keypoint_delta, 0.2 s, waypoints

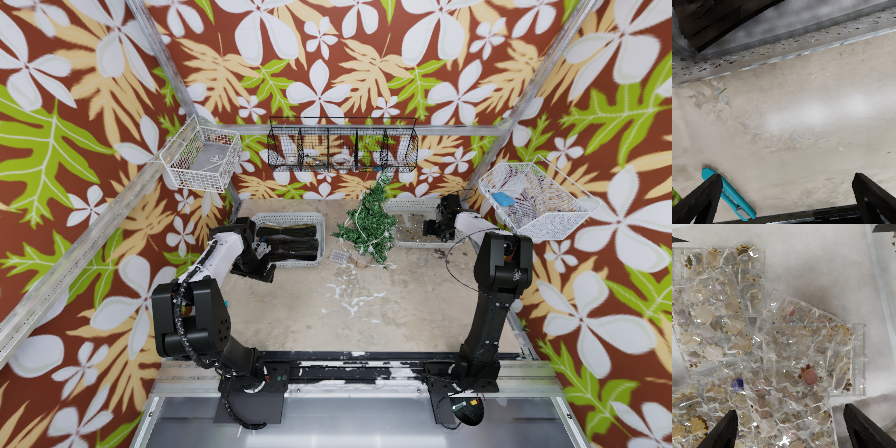R 430 760 562, 8 92 39, 98 0 -20, 78. L -272 702 331, -1 100 -1, 97 0 -25, 90. Camera 800, 0 78 63, 100 0 0

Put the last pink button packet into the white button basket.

R503437477488509481504509477 L500500500505500499496500501
